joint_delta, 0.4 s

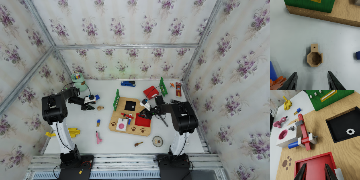R joints 10 107 50 -10 -58 -36, 313 -108 61, 6 86 -50, 87 -30 -40, 30. L joints 14 126 88 -58 44 100, 401 283 51, 9 -70 -71, -99 -12 -1, 52. Camera -127 -60 887, 64 -1 -77, -1 -100 0

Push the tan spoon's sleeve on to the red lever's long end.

R500500500500500500499 L498502499497501502501
